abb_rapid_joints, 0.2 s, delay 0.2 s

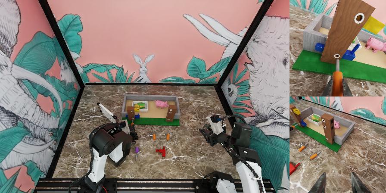R joints -13 40 35 -34 -38 -27, 245 -258 192, 73 45 -51, 52 -85 0, 42. L joints -42 117 15 86 -29 -31, 334 141 43, 96 -15 -24, -4 -92 39, 15. Camera -106 61 884, 64 0 -77, 1 -100 1
T_ROB_R: MoveAbsJ [-12.9,39.6,34.9,-34.5,-37.6,-27.0], vmax, fine, tool0;
T_ROB_R: g_MoveTo 42.5;
T_ROB_L: MoveAbsJ [-42.4,116.8,15.4,85.6,-28.9,-31.3], vmax, fine, tool0;
T_ROB_L: g_MoveTo 15.1;

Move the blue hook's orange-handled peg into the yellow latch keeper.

T_ROB_L: MoveAbsJ [-42.8,95.7,11.9,68.9,-25.9,-42.8], vmax, fine, tool0;
T_ROB_L: g_MoveTo 0.0;
